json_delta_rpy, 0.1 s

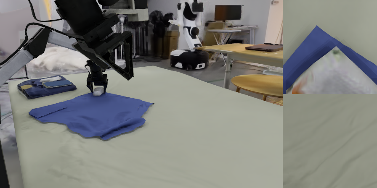R 276 -392 316, 50 1 -87, 3 -100 0, 92. L 524 406 23, 18 32 -93, 87 -49 0, 62. Camera 103 -792 402, 48 83 -30, 87 -50 0

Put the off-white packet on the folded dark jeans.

{"left": {"grip": 0.60}}
